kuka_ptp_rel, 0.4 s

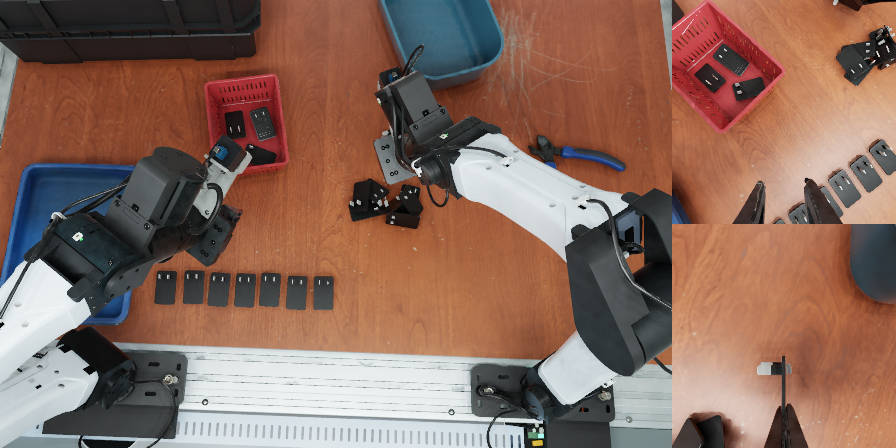R joints 34 103 63 -25 9 9, 352 -97 48, 42 10 -90, 38 -92 7, 2. L joints -35 58 39 -36 -1 0, 220 145 131, 47 -32 -82, -57 -82 0, 26. Camera 8 4 855, 26 -1 -96, 4 -100 2

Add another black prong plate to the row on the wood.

R: PTP_REL {A1 -0.01, A2 -0.12, A3 0.48, A4 -0.52, A5 0.00, A6 -0.01}
R: GRIP(0.0)
